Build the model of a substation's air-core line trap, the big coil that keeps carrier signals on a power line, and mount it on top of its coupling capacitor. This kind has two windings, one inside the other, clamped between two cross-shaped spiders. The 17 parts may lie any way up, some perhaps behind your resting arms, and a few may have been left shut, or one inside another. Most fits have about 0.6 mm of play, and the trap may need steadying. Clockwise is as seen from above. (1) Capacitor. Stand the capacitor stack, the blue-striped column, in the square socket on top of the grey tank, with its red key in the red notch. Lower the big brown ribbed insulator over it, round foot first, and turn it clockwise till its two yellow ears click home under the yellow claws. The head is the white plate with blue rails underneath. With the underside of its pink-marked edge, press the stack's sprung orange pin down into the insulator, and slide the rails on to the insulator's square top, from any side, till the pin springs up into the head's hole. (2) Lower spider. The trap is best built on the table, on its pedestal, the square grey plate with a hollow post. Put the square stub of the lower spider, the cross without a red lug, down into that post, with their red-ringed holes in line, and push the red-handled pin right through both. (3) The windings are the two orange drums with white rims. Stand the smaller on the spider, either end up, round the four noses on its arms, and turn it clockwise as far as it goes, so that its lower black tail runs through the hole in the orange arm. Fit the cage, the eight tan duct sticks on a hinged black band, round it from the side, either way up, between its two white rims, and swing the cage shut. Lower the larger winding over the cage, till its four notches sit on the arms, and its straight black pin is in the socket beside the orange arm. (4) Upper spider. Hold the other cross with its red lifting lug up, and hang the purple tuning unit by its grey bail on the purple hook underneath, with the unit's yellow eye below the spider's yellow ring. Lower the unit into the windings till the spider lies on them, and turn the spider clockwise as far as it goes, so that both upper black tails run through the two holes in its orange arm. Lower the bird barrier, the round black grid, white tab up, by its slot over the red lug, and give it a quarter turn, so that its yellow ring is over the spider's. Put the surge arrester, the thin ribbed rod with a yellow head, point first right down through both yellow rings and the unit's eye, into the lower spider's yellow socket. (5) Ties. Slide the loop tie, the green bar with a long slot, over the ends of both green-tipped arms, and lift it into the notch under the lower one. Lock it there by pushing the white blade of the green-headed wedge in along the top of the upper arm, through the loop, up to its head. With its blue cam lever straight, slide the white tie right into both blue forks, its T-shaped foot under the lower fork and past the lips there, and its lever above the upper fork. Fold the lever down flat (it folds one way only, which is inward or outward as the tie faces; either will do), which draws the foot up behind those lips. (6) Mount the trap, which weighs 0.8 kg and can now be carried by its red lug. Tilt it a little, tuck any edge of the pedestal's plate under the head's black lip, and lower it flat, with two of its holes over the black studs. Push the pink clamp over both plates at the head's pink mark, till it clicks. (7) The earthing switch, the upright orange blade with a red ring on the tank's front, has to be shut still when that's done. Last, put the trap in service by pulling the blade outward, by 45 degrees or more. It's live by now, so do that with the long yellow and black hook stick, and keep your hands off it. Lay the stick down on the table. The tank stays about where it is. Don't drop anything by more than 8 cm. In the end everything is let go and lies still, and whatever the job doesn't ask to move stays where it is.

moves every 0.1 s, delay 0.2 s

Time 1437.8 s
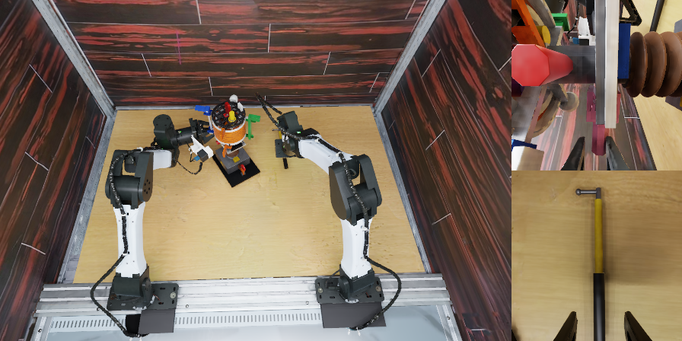C559 R532724404494588547600501510040 L472700413595501531499600502021

L485501499
L486501499
L486502499
L488502500
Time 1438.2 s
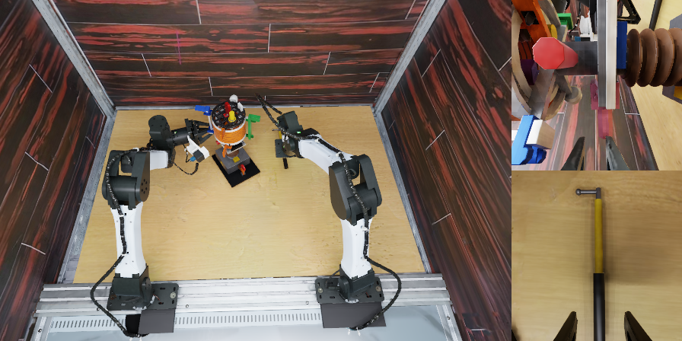C559 R532724404494588547600501510040 L468700412595500532499600503021

L491502501
L493502502
L494502502
L494502502
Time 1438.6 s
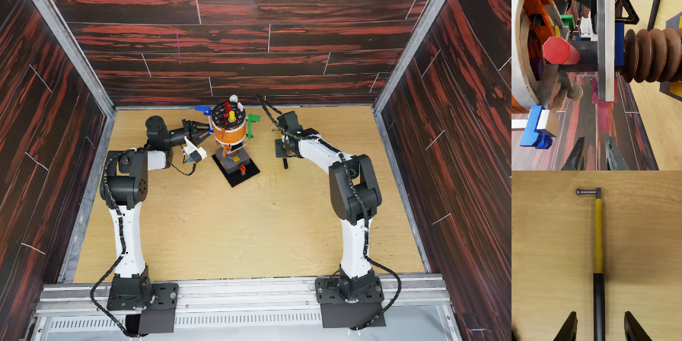C559 R532724404494588547600501510040 L467700411595500531499600503021

L494502502
L494502502
L494502502
L495503502
L496502503
L498501502
hold
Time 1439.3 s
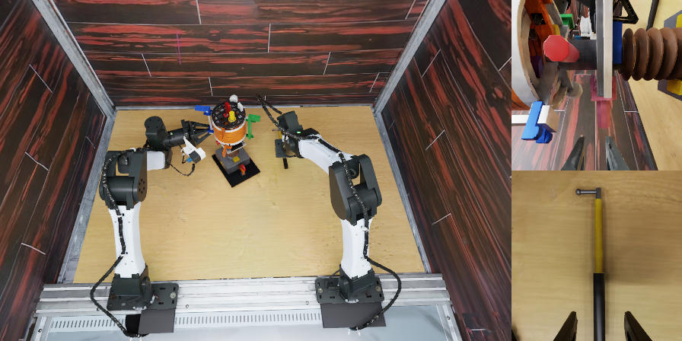C559 R532724404494588547600501510040 L466700411595500532499600503021

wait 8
R501495499496499501500 L491490502499499500500
R502490498492499502500 L482479503499497500500
R502487498487498503500 L471473506493494499500
R505490495482497504500 L465471507488492499500
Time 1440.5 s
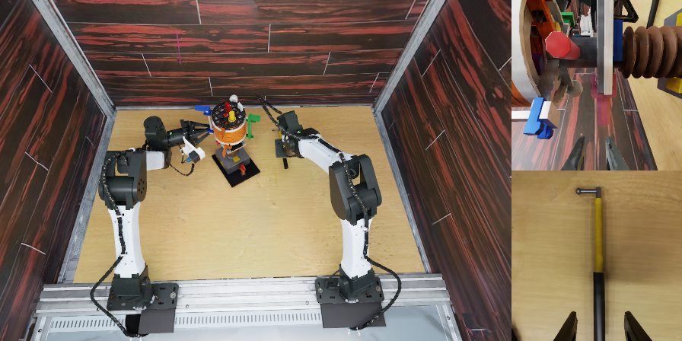C559 R532723404494589546600502510040 L464699412594500533499600502021

R506500489481497503500 L472481506486494499500
R507505481476496503500 L472489506481493498500
R506506476473496503500 L470493506478491497500
R504504479477496503500 L476494506481492497500
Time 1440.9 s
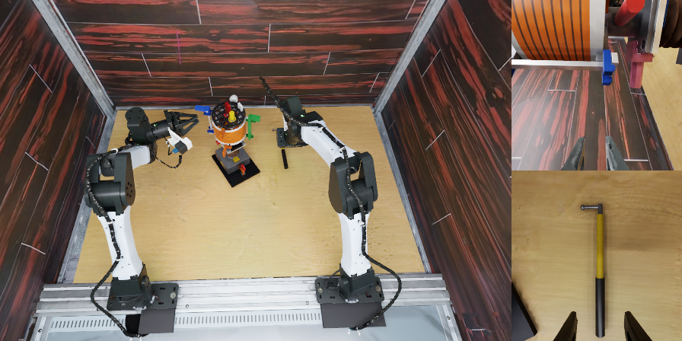C559 R533717407490592538599507510040 L453689413591501541500600497021

R506505475475497503500 L472488505481490497500
R506507469472497502500 L470487504479490496500
R505510470473498501500 L466486502476488495500
R506514466473498499500 L463485500475486495500
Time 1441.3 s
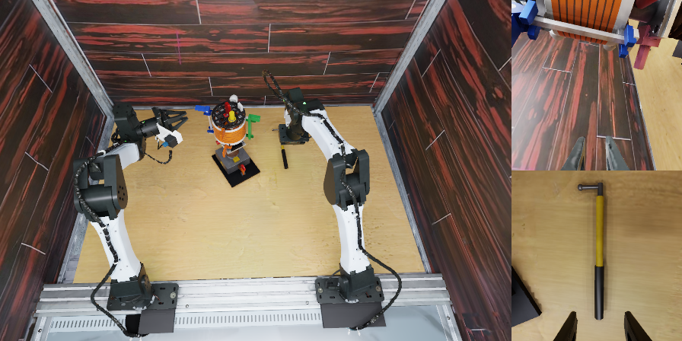C559 R533716406487597521599511510040 L444686414587506549504598479021

R504519466478498499500 L465486497475486494500
R501520471484498499500 L468488495475486494500
R501515476488498500500 L470491492475485493500
R499507484493498500500 L471494490474485493500
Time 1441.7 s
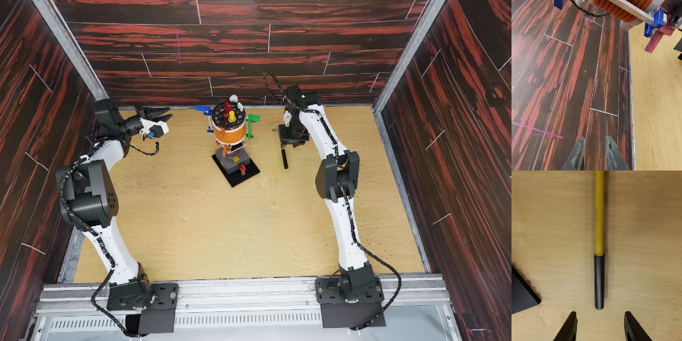C559 R534719403488599504599512509040 L431681414579514559514591460021

R498499490496499501500 L473495487475485493500
R499498491497499501500 L475497484474485493500
R500499491497499501500 L477499482474484493500
R499498491497499501500 L479500480474484493500
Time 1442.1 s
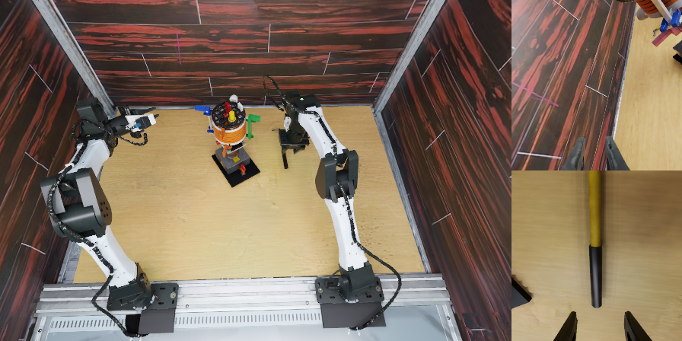C559 R535722400489599499599511508040 L421678410570523567528578444021

R499496492497499502500 L482501478475484493500
R499494494 L484503476475485492500
R499494493 L487505473475485492500
R498494493 L489507471475484492500
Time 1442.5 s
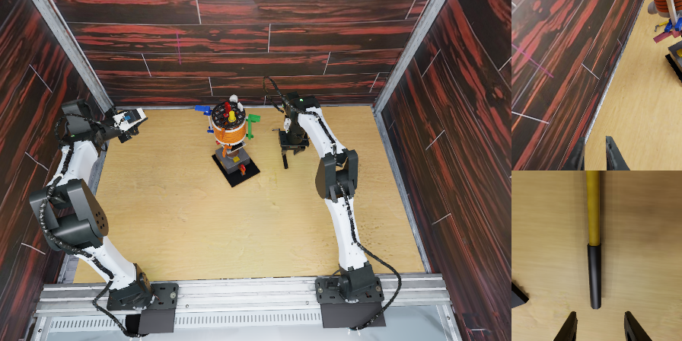C559 R535724400489599498599511508040 L414676404560534572543562435021

R498494493 L492509469475484492500
R498494493 L493512467475484492500
R498494493 L495516466475483492500
R498494493 L496518465475483492500
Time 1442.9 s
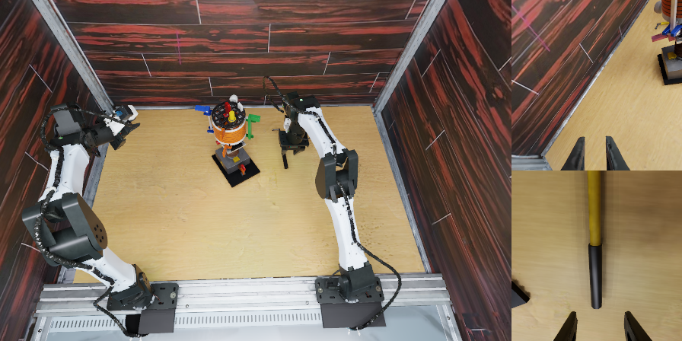C559 R535724400489599498599511508040 L411674395551545573558545432021

R498494493 L499518464475483492500
R498494493 L501517464475483493500
R498494493 L501518462476482493500
R498494494 L502519461476481494500
